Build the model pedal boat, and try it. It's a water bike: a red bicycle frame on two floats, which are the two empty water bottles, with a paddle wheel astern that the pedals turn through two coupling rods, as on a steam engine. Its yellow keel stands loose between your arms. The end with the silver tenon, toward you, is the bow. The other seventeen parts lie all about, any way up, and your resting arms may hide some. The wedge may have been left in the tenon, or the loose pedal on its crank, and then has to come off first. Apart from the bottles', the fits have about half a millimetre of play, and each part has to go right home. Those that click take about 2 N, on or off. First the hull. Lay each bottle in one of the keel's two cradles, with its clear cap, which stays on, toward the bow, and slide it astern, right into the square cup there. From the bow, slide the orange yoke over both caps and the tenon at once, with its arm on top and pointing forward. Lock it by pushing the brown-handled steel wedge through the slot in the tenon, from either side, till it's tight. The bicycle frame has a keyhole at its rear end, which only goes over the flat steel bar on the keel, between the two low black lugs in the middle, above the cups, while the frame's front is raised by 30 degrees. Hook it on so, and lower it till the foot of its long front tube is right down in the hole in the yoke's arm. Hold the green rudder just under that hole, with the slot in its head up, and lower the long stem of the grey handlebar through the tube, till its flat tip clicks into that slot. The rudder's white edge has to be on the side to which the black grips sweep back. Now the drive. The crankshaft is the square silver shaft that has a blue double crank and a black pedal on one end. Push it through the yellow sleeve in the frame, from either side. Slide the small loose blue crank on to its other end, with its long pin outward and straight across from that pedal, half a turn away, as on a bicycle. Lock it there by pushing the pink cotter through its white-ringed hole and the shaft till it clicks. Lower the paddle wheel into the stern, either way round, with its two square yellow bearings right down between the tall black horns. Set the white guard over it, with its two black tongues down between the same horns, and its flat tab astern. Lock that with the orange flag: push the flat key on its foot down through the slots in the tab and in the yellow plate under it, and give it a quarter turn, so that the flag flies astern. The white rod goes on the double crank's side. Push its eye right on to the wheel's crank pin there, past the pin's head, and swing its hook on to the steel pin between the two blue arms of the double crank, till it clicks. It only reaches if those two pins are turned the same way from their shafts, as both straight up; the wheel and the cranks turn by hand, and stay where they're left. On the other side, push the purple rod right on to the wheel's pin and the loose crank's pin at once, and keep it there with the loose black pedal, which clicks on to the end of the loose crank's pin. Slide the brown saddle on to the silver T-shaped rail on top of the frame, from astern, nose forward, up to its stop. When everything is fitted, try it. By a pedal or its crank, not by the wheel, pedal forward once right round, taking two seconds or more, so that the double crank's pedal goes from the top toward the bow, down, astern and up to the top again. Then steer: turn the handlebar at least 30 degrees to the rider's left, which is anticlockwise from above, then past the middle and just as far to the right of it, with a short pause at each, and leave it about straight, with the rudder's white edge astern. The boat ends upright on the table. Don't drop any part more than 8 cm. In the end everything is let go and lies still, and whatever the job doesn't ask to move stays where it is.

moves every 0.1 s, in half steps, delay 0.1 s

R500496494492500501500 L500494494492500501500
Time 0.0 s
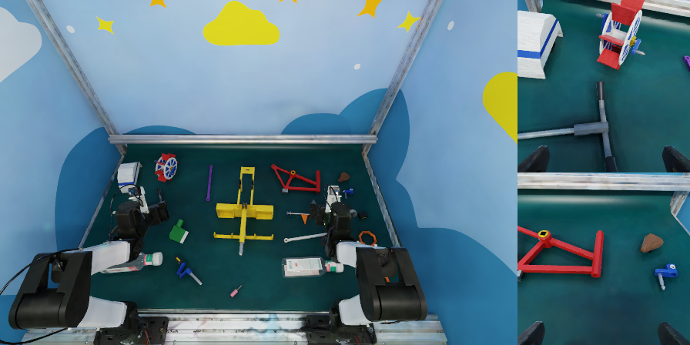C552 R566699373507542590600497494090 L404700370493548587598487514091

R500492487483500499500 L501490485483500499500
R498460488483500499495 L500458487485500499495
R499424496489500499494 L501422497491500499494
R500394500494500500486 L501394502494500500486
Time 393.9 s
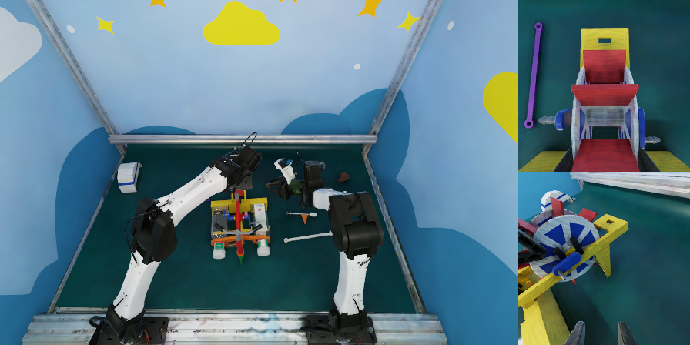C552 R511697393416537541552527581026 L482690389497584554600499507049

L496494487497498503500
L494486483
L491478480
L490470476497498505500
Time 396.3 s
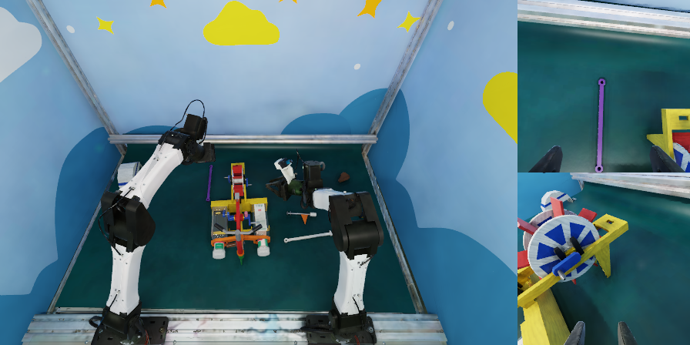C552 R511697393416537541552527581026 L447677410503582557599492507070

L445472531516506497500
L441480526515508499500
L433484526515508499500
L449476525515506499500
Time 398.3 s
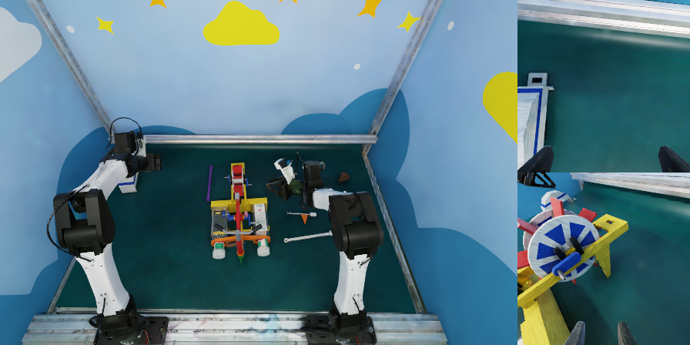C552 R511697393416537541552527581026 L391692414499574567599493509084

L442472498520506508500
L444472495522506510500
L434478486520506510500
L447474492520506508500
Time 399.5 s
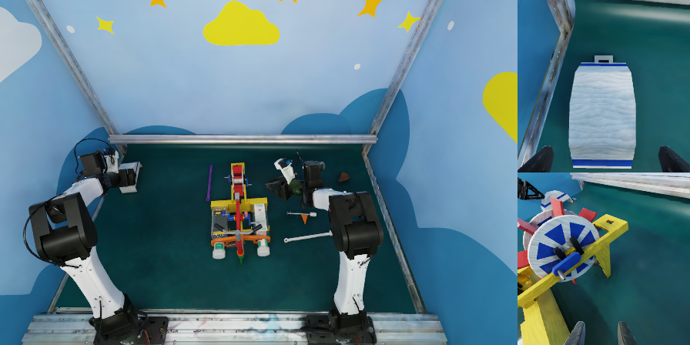C552 R511697393416537541552527581026 L366699404492569572599498512084

L499494523507506502500
L499502523505504503500
L498506526504504501500
L497508528504504501500
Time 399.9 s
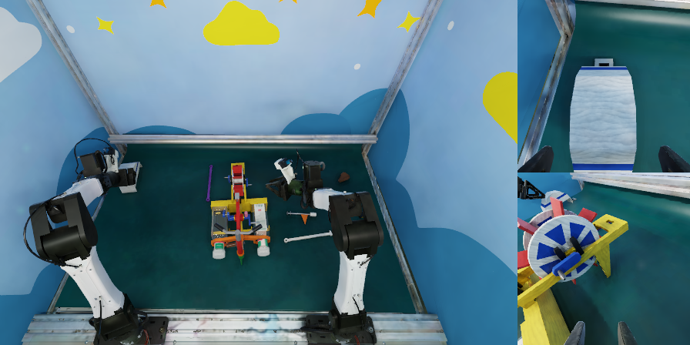C552 R511697393416537541552527581026 L366700405492569572599498512084

L497502528507504502500
L499492528507504502500
L498486526508504504500
L498484526507504502500
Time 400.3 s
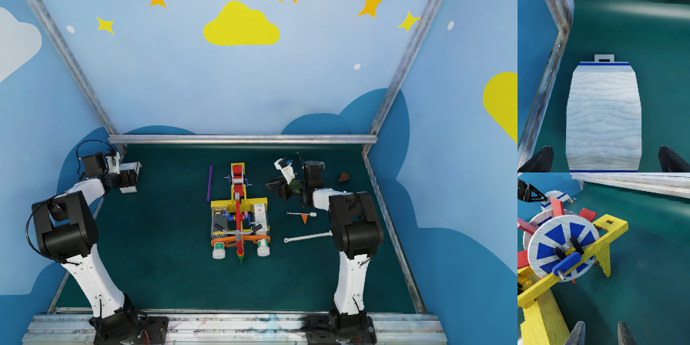C552 R511697393416537541552527581026 L365702405493570571599498512084

L497486524507504502500
L499488523507504502500
L501492516505504503500
L501496510
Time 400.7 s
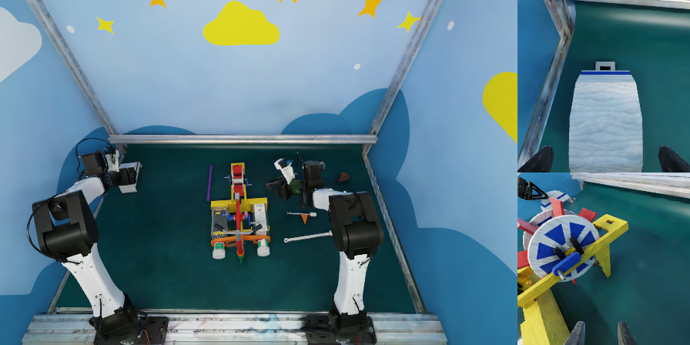C552 R511697393416537541552527581026 L365701407492568573599498512084

L500496506
L499496504
hold
hold
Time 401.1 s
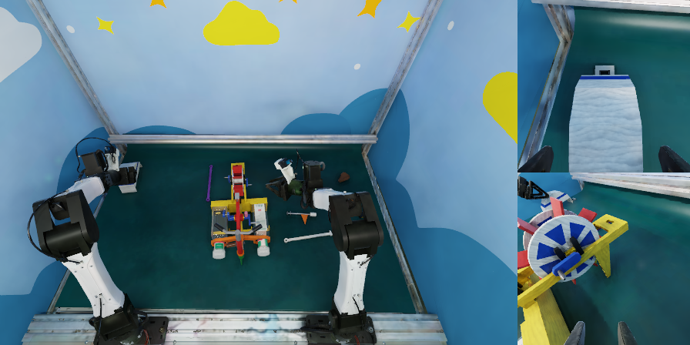C552 R511697393416537541552527581026 L365700408493567574599499511084

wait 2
L499510511
L500518519499498498500
L498520520
L499520517
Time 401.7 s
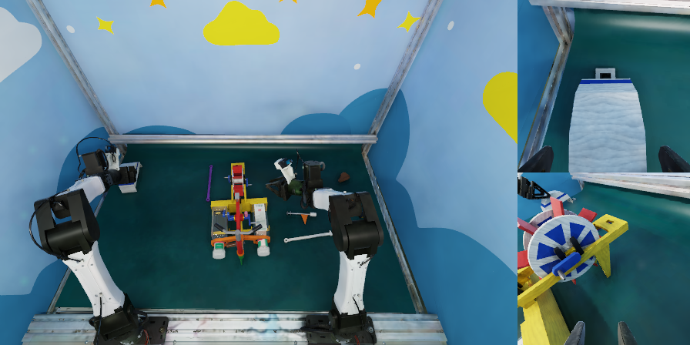C552 R511697393416537541552527581026 L364702410493567574599499511084

L501514515
L501510516
L500508513
L502510512
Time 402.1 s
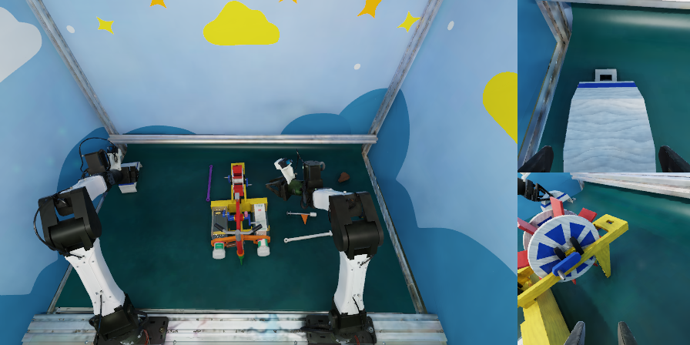C552 R511697393416537541552527581026 L364704412493567574599499510084

L502512512
L504512511500498500500
L502508508
L501504504
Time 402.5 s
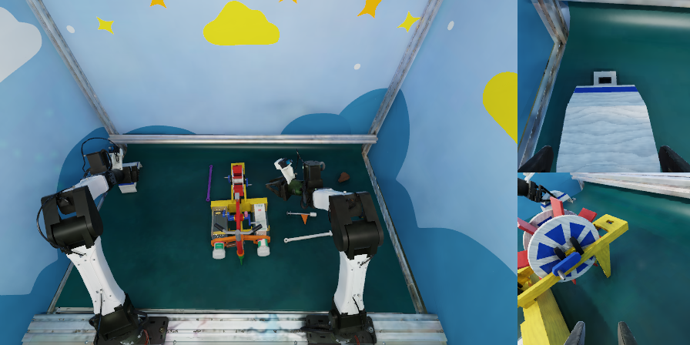C552 R511697393416537541552527581026 L364706414494567574600499510084

hold
hold
hold
hold
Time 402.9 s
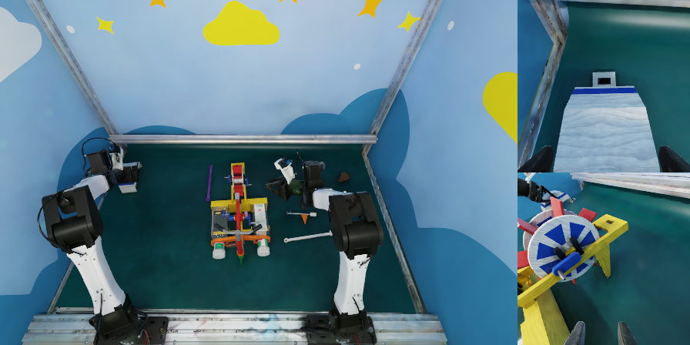C552 R511697393416537541552527581026 L364706415494567574600499510084

hold
hold
hold
L498500501500500500465
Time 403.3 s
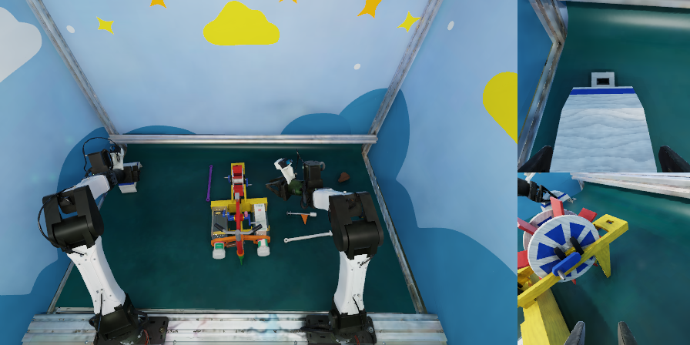C552 R511697393416537541552527581026 L364706415493567574599499510084

L500500500500500500465
L500500500500500500482
L500500500500500500491
L500500500500500500490
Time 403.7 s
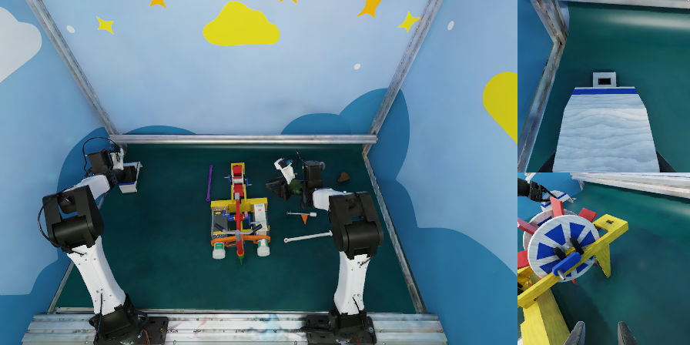C552 R511697393416537541552527581026 L364706415493567574599499511061

L500500500500500500490
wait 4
R498496501515498493500 L506486494495498497490
R496496501528496489500 L511472488488496495490
R496492499541494484500 L530452496488496495490
R499492496547492483500 L547436503489496497490
R496492493537494486500 L542444501494496500490
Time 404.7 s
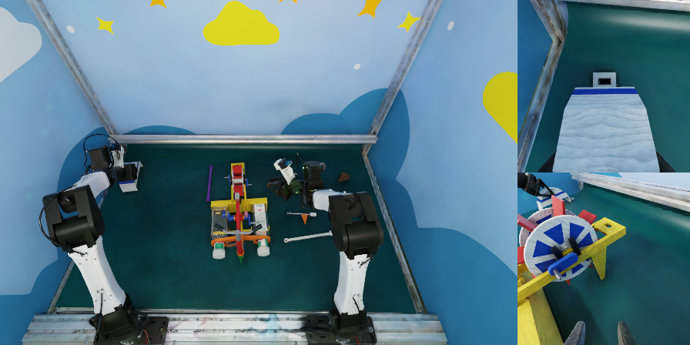C552 R512697394418536544552516584026 L366704415493570571599498512061

R494484494537494486500 L548434499
R492480494537494486500 L546424498
R493478492539494485500 L547406503
R493472492540494487500 L555392507503494503490
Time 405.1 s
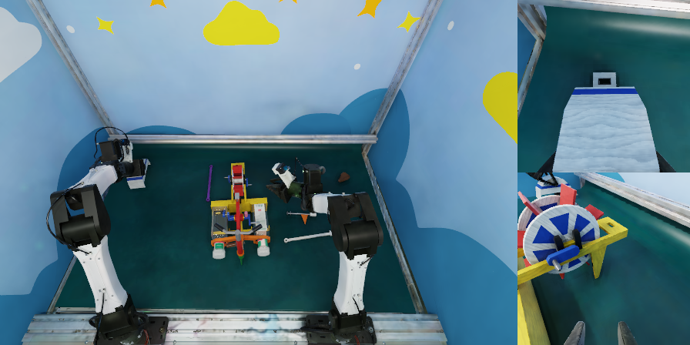C552 R512698394419534547550499587026 L375701417494574567599498512061

R493468492542494486500 L567394506505496503490
R493464492542494486500 L570402500503496503490
R493464492534496489500 L546426493
R493466492534496489500 L545432490501494504490
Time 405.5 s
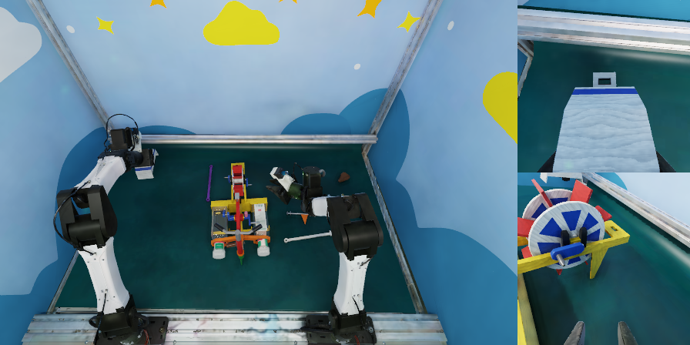C552 R512698394420532550547482586026 L387691421493572569599499511061

R493466492534498489500 L549430488503494503490
R494468489538496488500 L562422490503494503490
R494468489530498490500 L546420491507494502490
R495466491532498489500 L554418491508496504490
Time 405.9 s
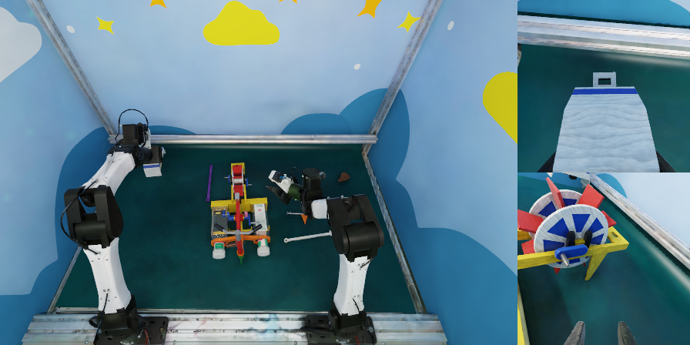C552 R511696393420529553544468584026 L396687422492573568599500511061

R495464491534498489500 L554424485506494504490
R494464489538498488500 L563424486506494504490
R494468489530498490500 L544430486507494502490
R494466489532498489500 L549432482507494502490
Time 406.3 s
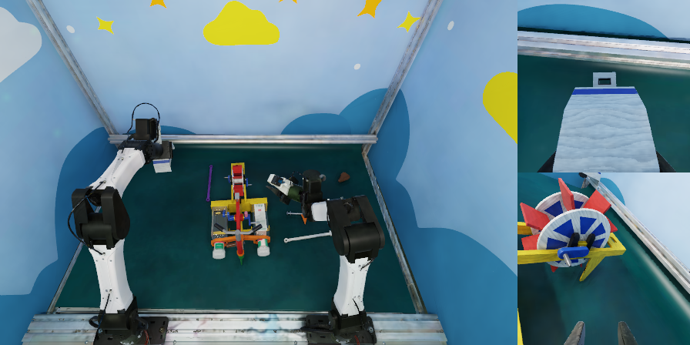C552 R511695393421527556541455579026 L407682423492572569599501511061

R494462489534498489500 L550434479505494503490
R496462487537498486500 L562426478508494504490
R494466489530498490500 L543428482508494504490
R496464489532500489500 L549436478507494502490
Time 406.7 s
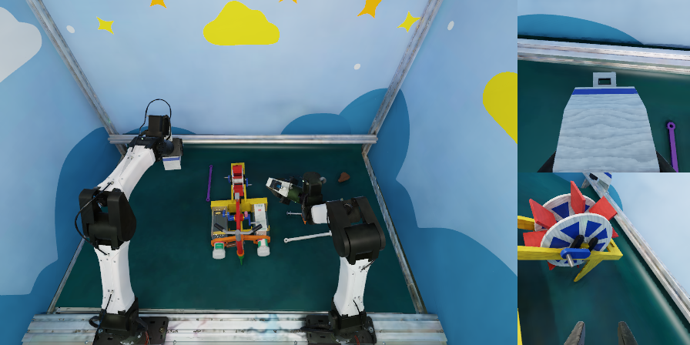C552 R511693392422524558537443573026 L418677422492571570599501511061

R496466489534500489500 L548438474507494502490
R498464486537500486500 L558434471508492504490
R496464489530500490500 L538440475508492504490
R496462489532500489500 L546436472509494501490
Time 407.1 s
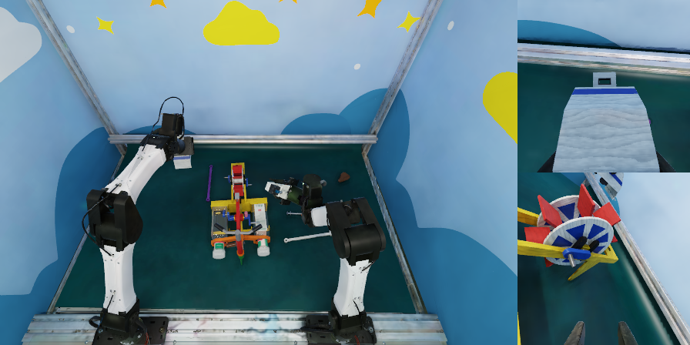C552 R511692391423521560533432566026 L429674421492570571599502510061

R496460487534500489500 L546442468507494502490
R497460484537500486500 L556440465508494504490
R498464486532500489500 L535442472509492503490
R498460488534502489500 L542444467509494501490
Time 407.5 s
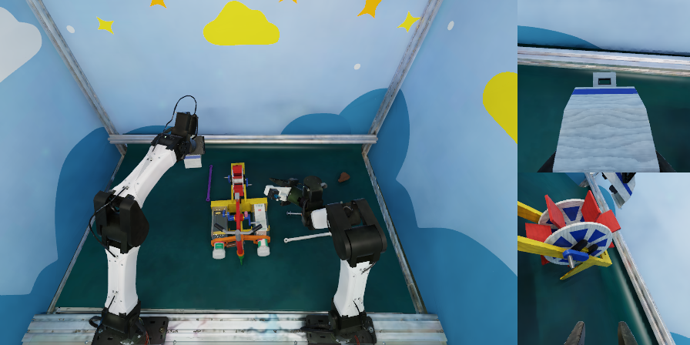C552 R511690390424517562528422556026 L440670418492568572600502510061

R498462486536502488500 L543448463509492501490
R499460484539502485500 L552442460511492501490
R498462486532502489500 L534442468511492503490
R499460485530504490500 L539442466513494500490
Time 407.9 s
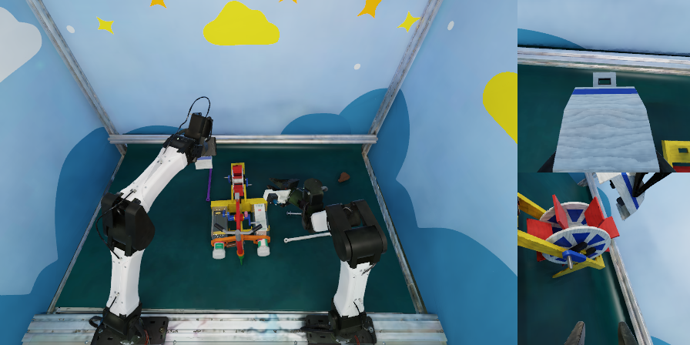C552 R512688389425514564523414545026 L451667415492567574600501509061

R499462484530504490500 L538446462513494500490
R500462481532504488500 L550442459515492499490
R499466485529504491500 L533444464513492500490
R499470490520502496500 L540448462516494497490
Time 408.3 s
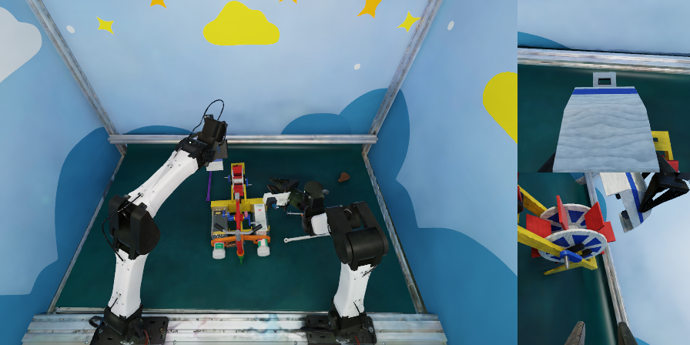C552 R512685387426510566518408535026 L462666411493564576600501508061

R498476492512502498500 L539454460518494496490
R497480490506500500500 L547460457520494496490
R497482490 L531460465518494496490
R497482490 L530472463516496497490
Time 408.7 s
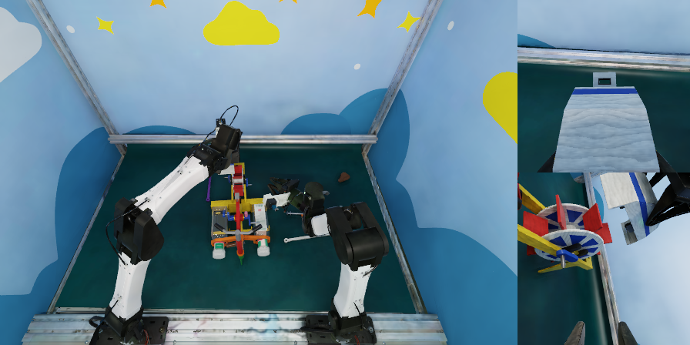C552 R512684387426509567517406531026 L473665406495561579600499507061

R497482490 L519480462512494498490
R498484492 L516486459512494498490
R499492496 L512482465512494498490
L505484469510496499490
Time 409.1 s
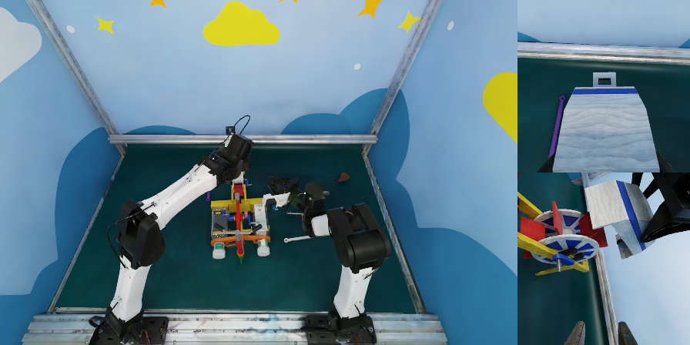C552 R511682386426507567517406529026 L480668400497559581600498505061

R500502500 L494480477508496499490
L485480480506494500490
L484480482506494500490
L486480482507496502490
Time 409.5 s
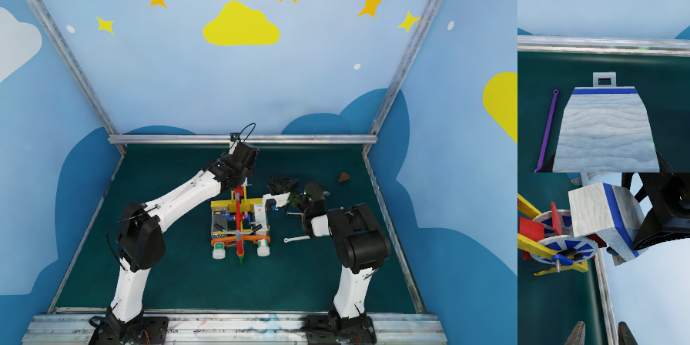C552 R511682386426507567517406529026 L483671398497559581600498504061

L485480480507496502490
R500502500498500501500 L486478482507496502490
L486478482505496503490
L484474484504496501490
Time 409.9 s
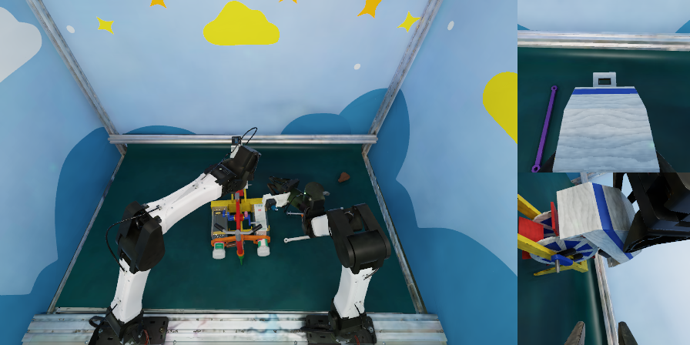C552 R511682386426507567517406529026 L484674396497559581600499504061

L480474485504496501490
L479474488505494503490
L479474488505496503490
L479472488505496503490
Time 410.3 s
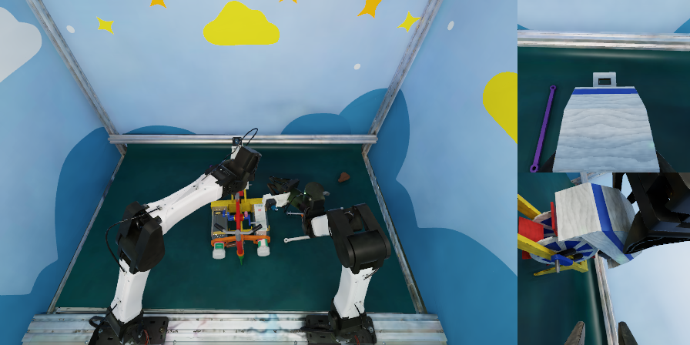C552 R511682386426507567517406529026 L484674396498559581600499504061

L479472488505496503490
L480474492505496503490
L485482494
L492496496
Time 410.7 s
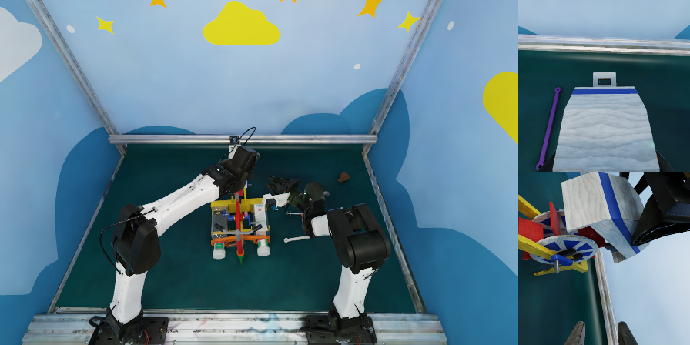C552 R511682386426507567517406529026 L482670395497557582600498505061

L497506499
L500508500
L502508499
L502508499
L500508500
L502506499
L502506499
L502506499
L503504501
L503504501
L503504501
L503504501
L503504501
L503504501
L502504499
L502504499
hold
L497518499489502499490
L497532497481502500490
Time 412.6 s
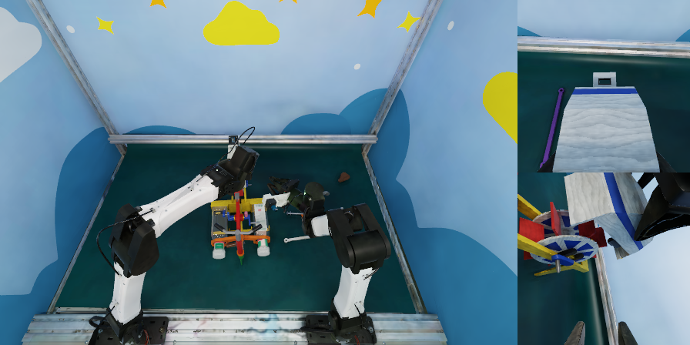C552 R511682386426507567517406529026 L481670394496556582600499506061

L497532497481502500490
L500530500482502497490
L501526502482500495490
L500516506487500494490
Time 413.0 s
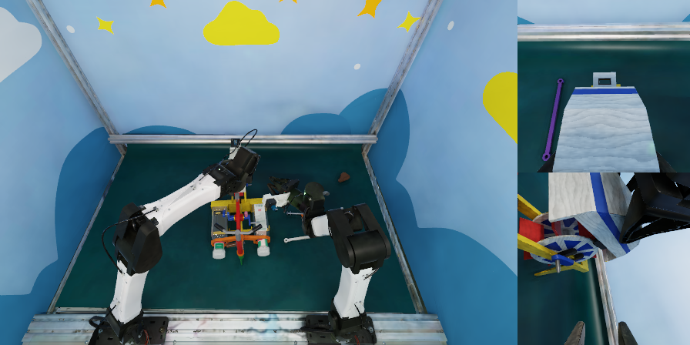C552 R511682386426507567517406529026 L482674393495563578600503504061

L499514509487498492490
L496518508487498494490
L499516509487498494490
L497516511489498493490
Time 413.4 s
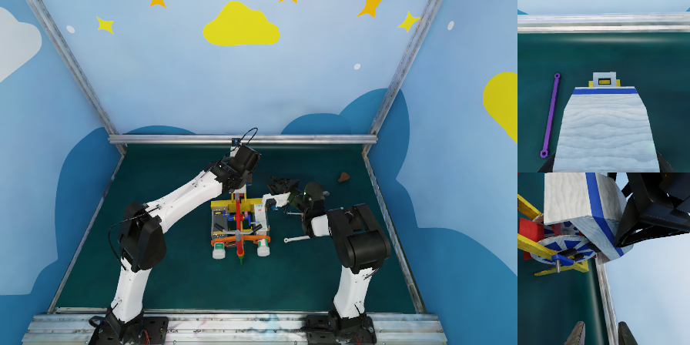C552 R511682386426507567517406529026 L482676393496567574600502504061

L498514513491496492490
L497510516493496492490
L498506513496496493490
L497504509496496493490
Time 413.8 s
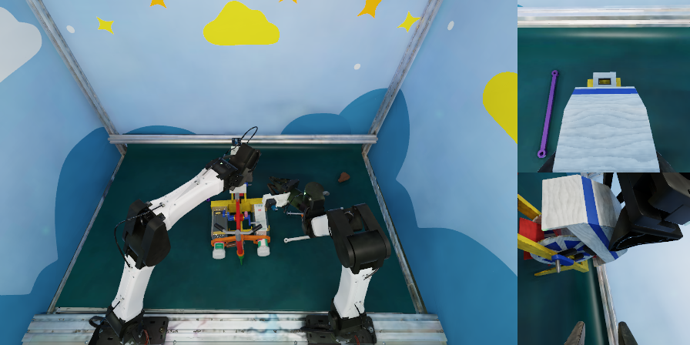C552 R511682386426507567517406529026 L482678395496569572600502504061

L497502505498498492490
L497500505498498492490
L497500505498498494490
L497500505498498494490
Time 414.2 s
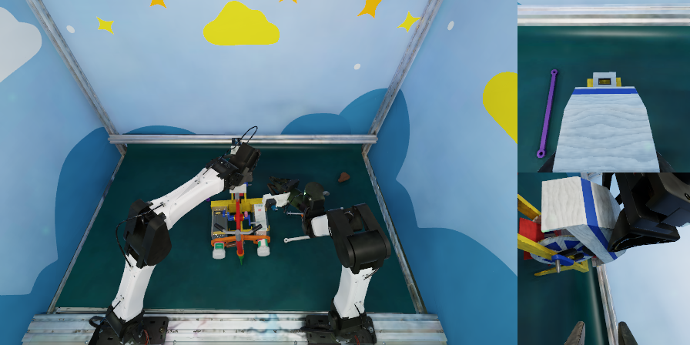C552 R511682386426507567517406529026 L482678395496570571600502504061

L497500505498498494490
L499498504
hold
hold
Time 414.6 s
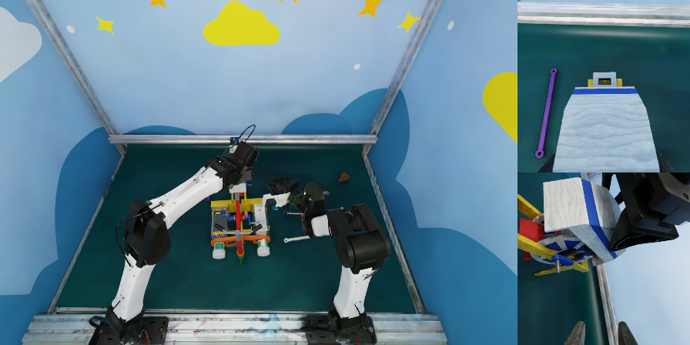C552 R511682386426507567517406529026 L482678396497570571600499505061

hold
L502504499
hold
hold
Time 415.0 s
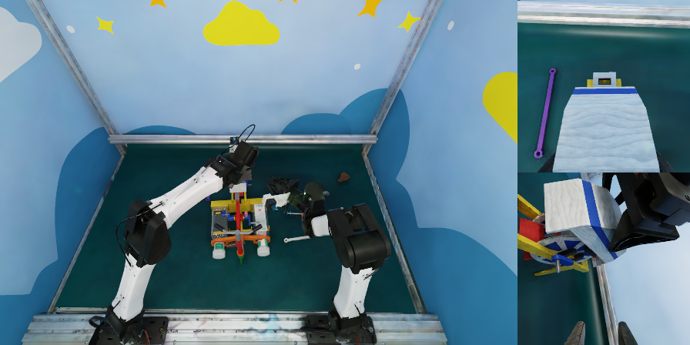C552 R511682386426507567517406529026 L482679396497571571600499505061

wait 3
L501498502502500499490
L502500506504498499490
L502504506
L501506504
L501512502503500501490
L497518499
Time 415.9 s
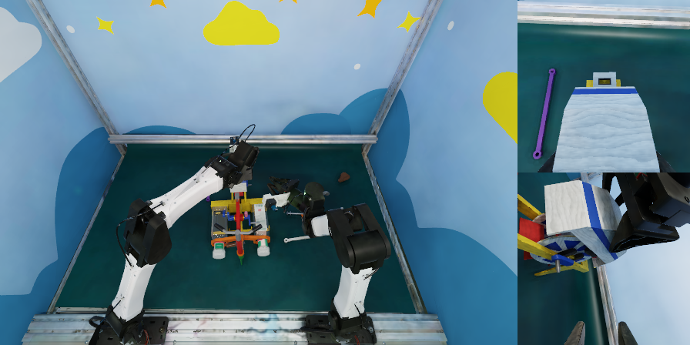C552 R511682386426507567517406529026 L482678396497570571600498506060

L497518499
L496514499
L498504501
L496502499
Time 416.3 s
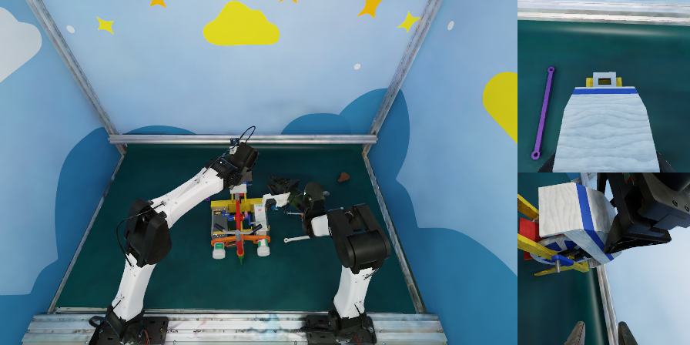C552 R511682386426507567517406529026 L482680396497571571600499506060

L496504499
L496504499
L496500499
L497494499
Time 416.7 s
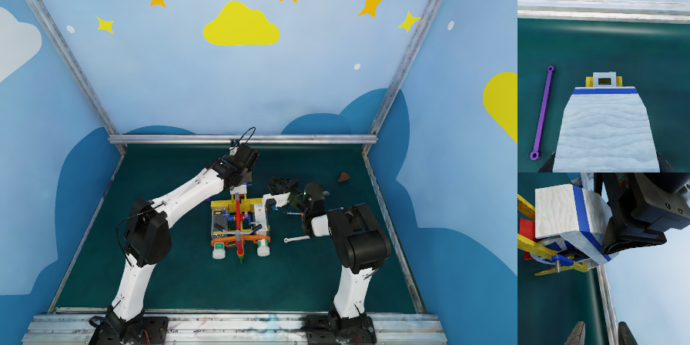C552 R511682386426507567517406529026 L482682396497571571600499506060

L498492501
L496490499
L496490501
L496490499
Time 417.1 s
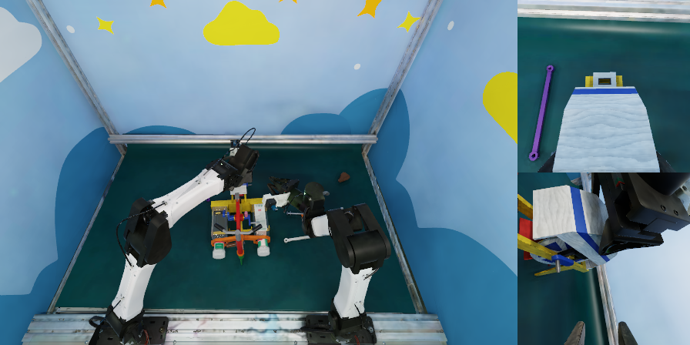C552 R511682386426507567517406529026 L482682396497571571600499506060

L498488501
L498488501
L498494501
L501500502
L501506502
L503508501
L501510502
L501512502
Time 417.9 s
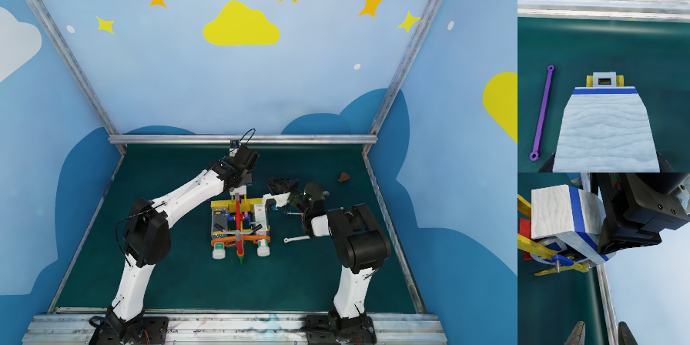C552 R511682386426507567517406529026 L482683396496570571600499506060

L500514500
L502510499
L502504499
L500504500
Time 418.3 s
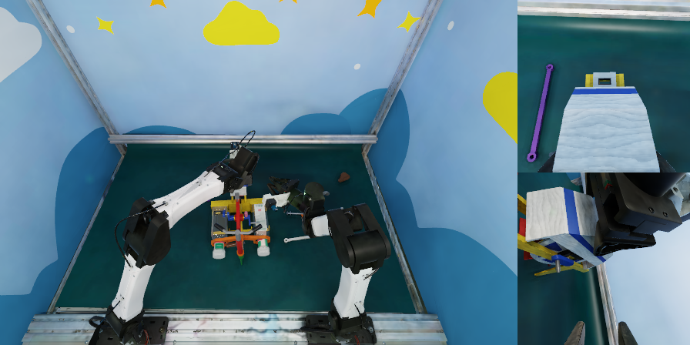C552 R511682386426507567517406529026 L482684396496570571600499506060

L500504500
L500504500
L500504500
L500504500
L500504500
L500504500
L500504500
L500504500
L500504500
L500504500
R505508509485502507500 L500504500
R511516520470506512500 L498502501
R516520530457510518500 L498502501500500500526
